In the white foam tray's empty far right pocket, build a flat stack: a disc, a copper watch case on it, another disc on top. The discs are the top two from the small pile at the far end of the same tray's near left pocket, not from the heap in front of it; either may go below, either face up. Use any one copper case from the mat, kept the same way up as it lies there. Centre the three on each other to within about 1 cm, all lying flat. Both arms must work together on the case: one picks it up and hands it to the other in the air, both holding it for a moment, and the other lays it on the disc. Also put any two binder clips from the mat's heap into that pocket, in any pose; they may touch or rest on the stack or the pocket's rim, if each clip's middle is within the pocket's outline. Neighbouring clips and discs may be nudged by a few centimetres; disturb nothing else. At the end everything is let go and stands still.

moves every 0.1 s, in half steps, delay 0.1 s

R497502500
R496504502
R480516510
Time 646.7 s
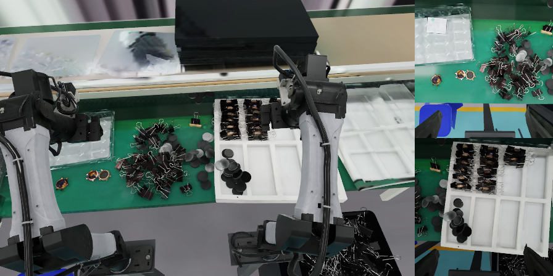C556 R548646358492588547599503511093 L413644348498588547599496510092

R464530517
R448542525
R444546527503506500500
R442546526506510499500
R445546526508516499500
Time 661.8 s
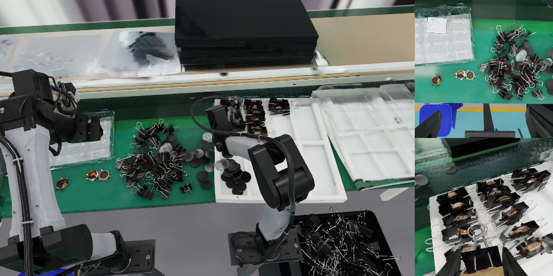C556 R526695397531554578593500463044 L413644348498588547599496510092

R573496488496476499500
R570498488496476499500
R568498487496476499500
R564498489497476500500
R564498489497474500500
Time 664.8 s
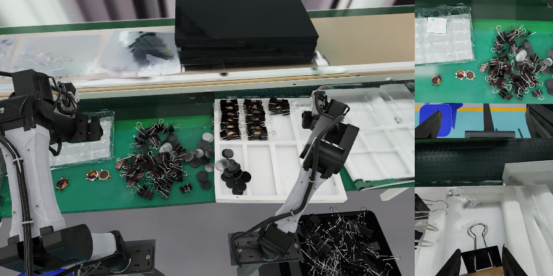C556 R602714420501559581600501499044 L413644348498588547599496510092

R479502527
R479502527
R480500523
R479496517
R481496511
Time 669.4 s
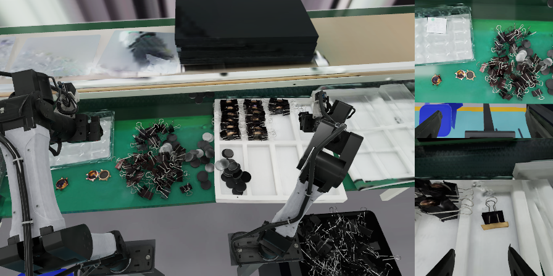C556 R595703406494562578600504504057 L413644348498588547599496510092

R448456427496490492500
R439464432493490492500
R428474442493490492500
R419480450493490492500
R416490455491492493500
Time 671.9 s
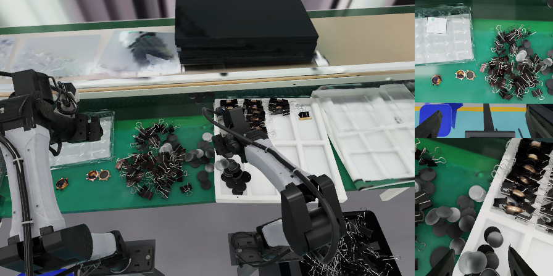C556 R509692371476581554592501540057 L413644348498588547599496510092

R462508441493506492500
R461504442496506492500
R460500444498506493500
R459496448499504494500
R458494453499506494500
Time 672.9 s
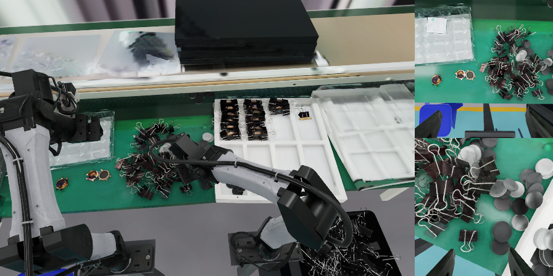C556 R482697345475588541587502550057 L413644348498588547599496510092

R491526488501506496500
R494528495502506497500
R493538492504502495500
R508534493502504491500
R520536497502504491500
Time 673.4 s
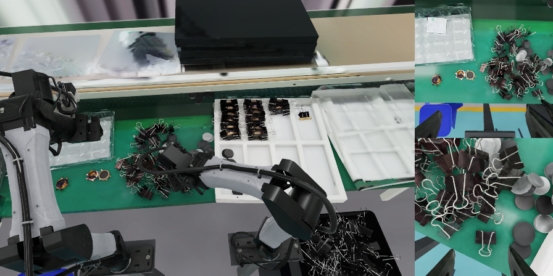C556 R475702342473588538586504551057 L413644348498588547599496510092

R526540500502504491500
R527542498503504490500
R528540496501504488500
R527536498502502491500
R526534500502502491500
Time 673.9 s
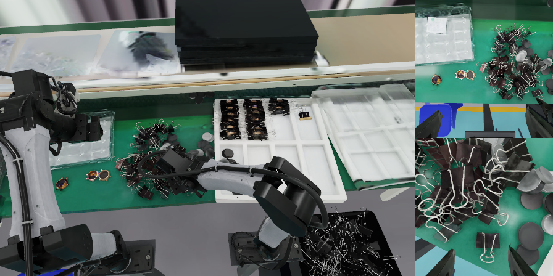C556 R474707341474589538586504550057 L413644348498588547599496510092

R527534498503502490500
R527534498503502490500
R527528498502502491500
R528522499502502491500
R527518498502502491500
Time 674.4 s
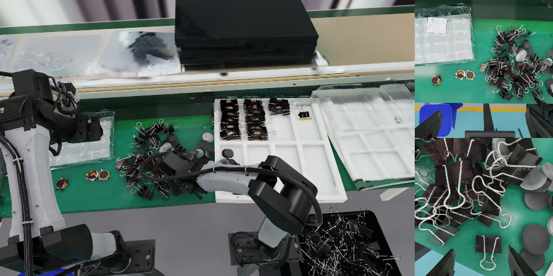C556 R474710341473589538586504550057 L413644348498588547599496510092

R527516498502502491500
R527516498502502491500
R527516498502502491500
R526516500502502491500
R527516498502502491500
R522510502503502492500
R520508503503502492500
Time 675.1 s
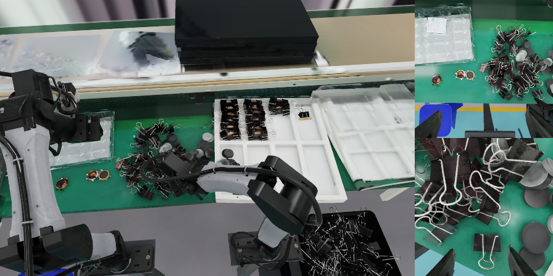C556 R475711341474589537586504550057 L413644348498588547599496510092

R520508503503502492500
R519508502503502492500
R520508503503502492500
R519508502503502492500
R519508502503502492500
R519508502503502492500
R519508502503502492500
R519508502502502494500
R516506502502502494500
R512504501
R509502502
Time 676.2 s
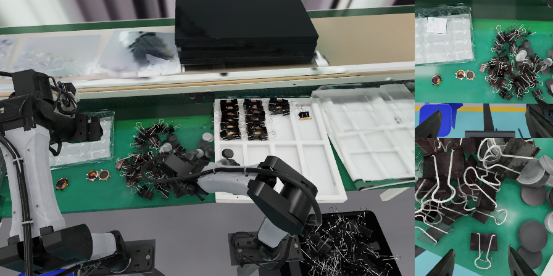C556 R476712341476589538587502550057 L413644348498588547599497510092

R509502502
R509502502
R509502502
R509502502
R509502502
R508516499501504498500
R508528496501506498500
R504530495501508498500
R501528496500508500500
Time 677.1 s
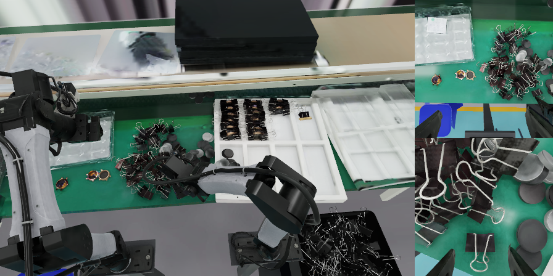C556 R478714341478589539587500549057 L413644348498588547599497510092

R498522496
R500520497
R500518497
R497516498
R497518498
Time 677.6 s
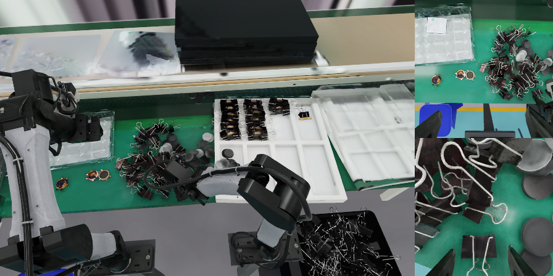C556 R478719340479589540589500546057 L413644348498588547599497510092

R497516498
R500510497
R498504499
R496500499
R496500499
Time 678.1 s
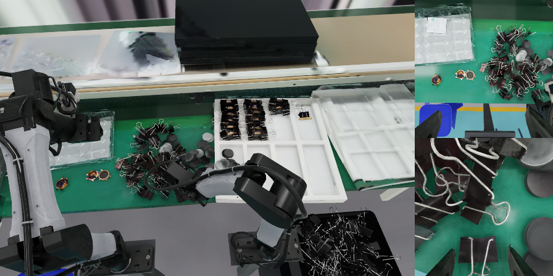C556 R478721340479589540589500546057 L413644348498588547599497510092

R496500499
R496500499
R496500499
hold
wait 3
R500500500500500500495
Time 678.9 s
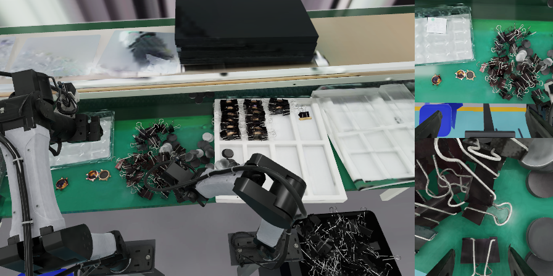C556 R478721340479589540589501546057 L413644348498588547599497510092

R500500500500500500495
R500500500500500500490
R500502500500500500490
R500500500500500500490
R501502498498500499490
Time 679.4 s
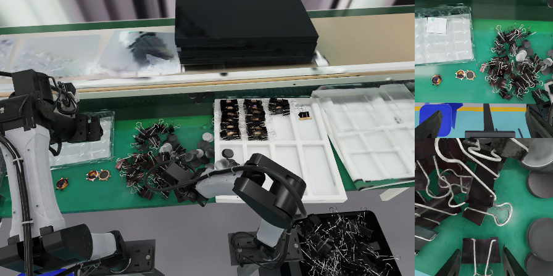C556 R478721340479589540589501546043 L413644348498588547599497510092

R501500498498500499490
R501500498498500499490
R501500498498500499495
R501500498498500499495
R501494498498500499495
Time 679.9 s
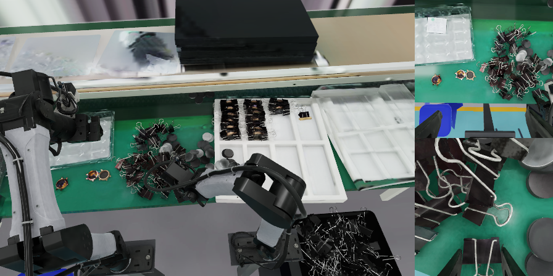C556 R478721340479589540589501546041 L413644348498588547599497510092

R500486500500500500505
R499458502
R499430502
R493404509504502505500
R480382523507504513500
R487380533509506515500
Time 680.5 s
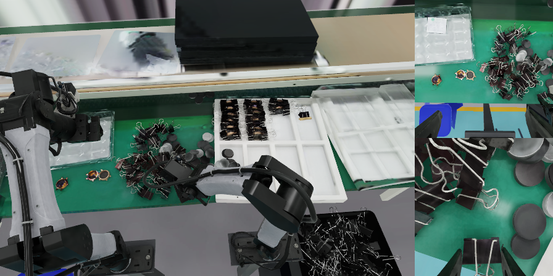C556 R481715338485592536589496545041 L413644348498588547599497510092

R505386539509508515500
R524402551509510512500
R536412561509510512500
R544428564507506511500
R550438564505504509500
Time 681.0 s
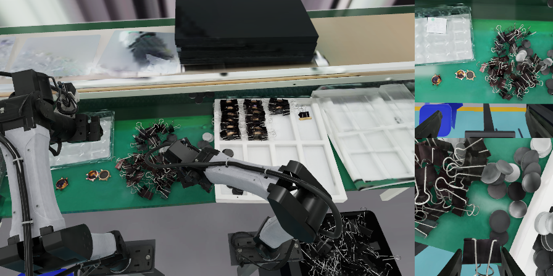C556 R487700345486591540592497538041 L413644348498588547599496510092

R551450562505500509500
R552458560505498509500
R552462560505498509500
R552466560505498509500
R552466563505498509500
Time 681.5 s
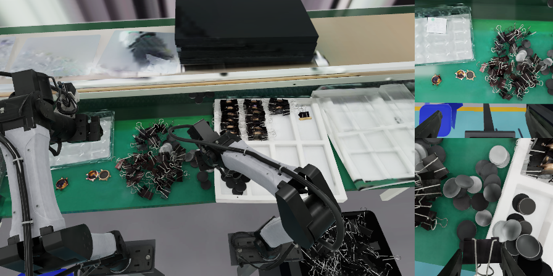C556 R501697356490591540595497531041 L413644348498588547599496510092

R550464566507496511500
R549464568508496509500
R551468568508496509500
R554474564507496508500
R558476562505496506500
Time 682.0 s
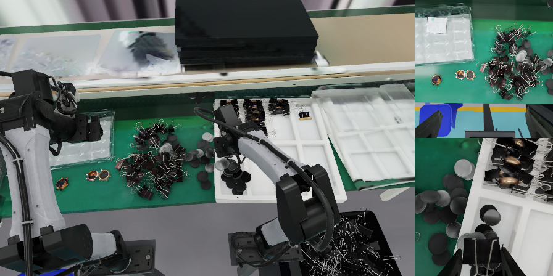C556 R516696367491591541597498524041 L413644348498588547599496510092

R559476561508496506500
R560476559508496506500
R563476556508498506500
R566476556508498506500
R570476554508498506500
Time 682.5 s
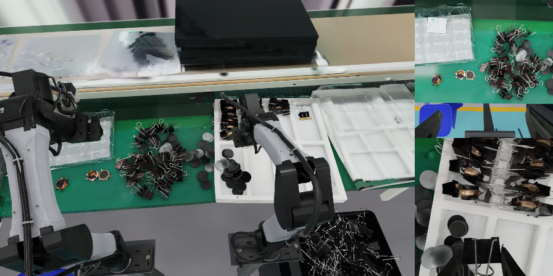C556 R531696376493591540598499519041 L413644348498588547599497510092

R572476551509498505500
R573478546511498506500
R575478543511498506500
R577478541509498505500
R577478541509496505500
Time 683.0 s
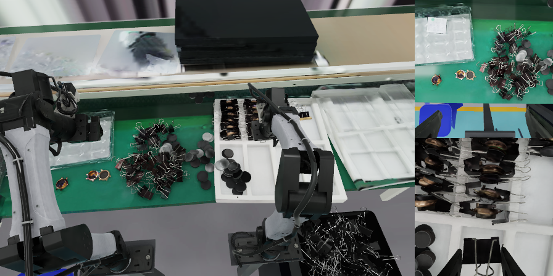C556 R548697382495591540599500513041 L413644348498588547599497510092

R578480540509496505500
R580482537509498505500
R579482536509498505500
R580482534509498505500
R582482535508498503500
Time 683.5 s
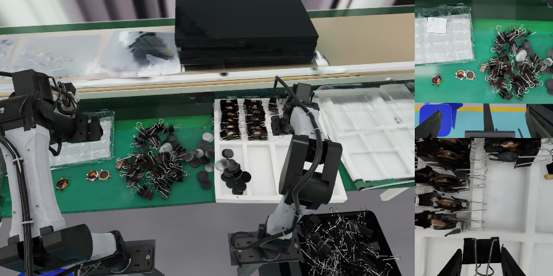C556 R565697388496591541600500508041 L413644348498588547599497510092

R583482534508500503500
R582484535509500502500
R583486534510500503500
R583496534509500502500
R582502531508500503500
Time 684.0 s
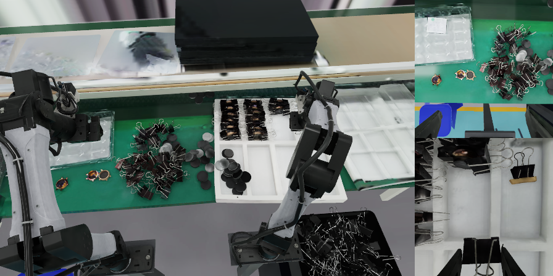C556 R582699393499591542600500503041 L413644348498588547599497510092

R577516531508500503500
R570524531508500503500
R547514524509498502500
R534514524512496501500
R529512525512494501500
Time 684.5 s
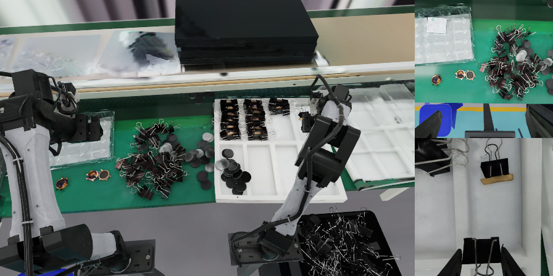C556 R595707396500592540600501499041 L413644348498588547599497510092

R526522522510494503500
R522518517508496503500
R518510516509496502500
R515506514512496501500
R513506513509496502500
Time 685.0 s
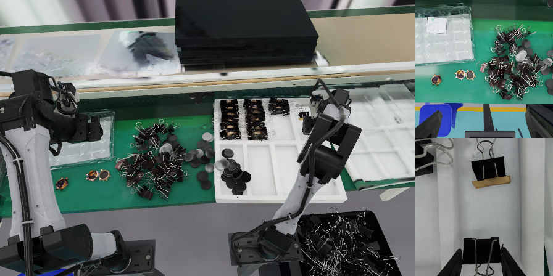C556 R598713398500591542600501499041 L413644348498588547599497510092

R508514503505496504500
R507520501504496505500
R507520501505496504500
R506520499504496505500
R504516498504496505500
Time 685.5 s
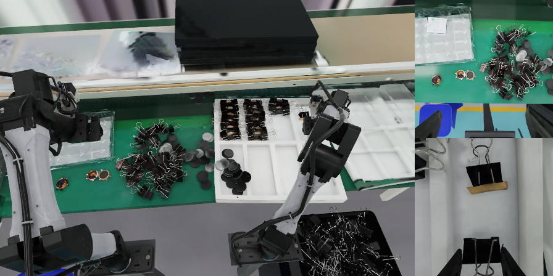C556 R599715400501590543600499500041 L413644348498588547599497510092

R504510498504496505500
R506504499504496505500
R506502499504496505500
R506502499505496504500
R506500499506496505500
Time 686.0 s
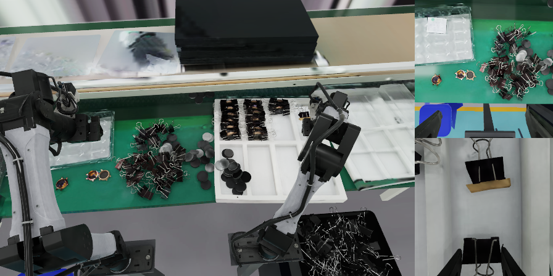C556 R599717400500590543600500500041 L413644348498588547599497510092

R506498499506498505500
R504498498504498505500
R506498499504498505500
R504498501505496504500
R504496501505496504500
R506496499505498504500
R504496501505498504500
R504498501505498504500
R506498499504498505500
R506496499505498504500
R504496501505498504500
R504498501505498504500
R506498499505498504500
R506498499504498505500
R506498499504498505500
R504496501505498504500
R504496501505498504500
R504498501505496504500
R506496499505498504500
R506496499505498504500
R504498501505498504514
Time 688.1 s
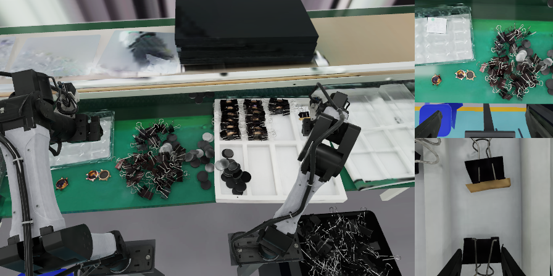C556 R599717400500590543600500500041 L413644348498588547599497510092

R504498501504498505514
R506498499504498505509
R504496501505498504500
R504496501505498504500
R506498499505498504500
R504490498505498504500
R505482496504498505500
R506454492505498504500
